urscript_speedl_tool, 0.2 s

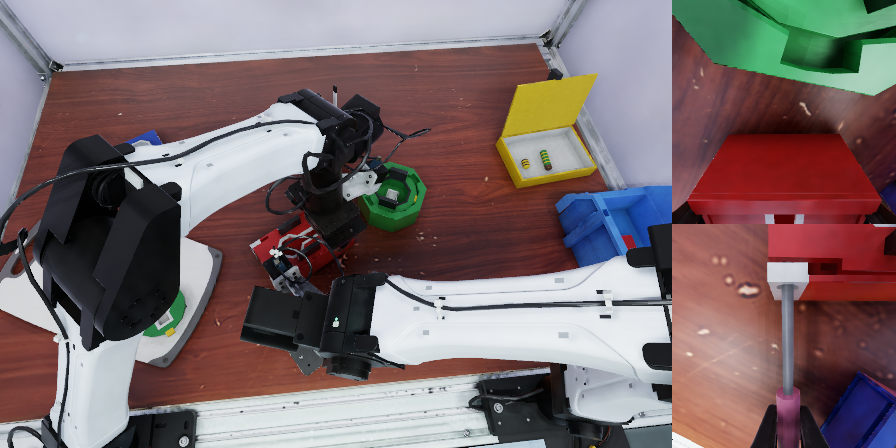R -29 581 117, -18 95 24, 79 0 61, 13. L -14 583 282, 3 100 -4, 59 -5 -80, 84. Camera 617, 0 90 44, 100 0 0

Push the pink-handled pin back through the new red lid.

speedl(in_tool([0.002, 0.003, 0.003, -0.01, 0.01, 0.03]), a=5) # right
rq_move(241) # right
speedl(in_tool([-0.001, 0.005, 0.001, -0.02, 0.01, -0.01]), a=5) # left
rq_move(58) # left
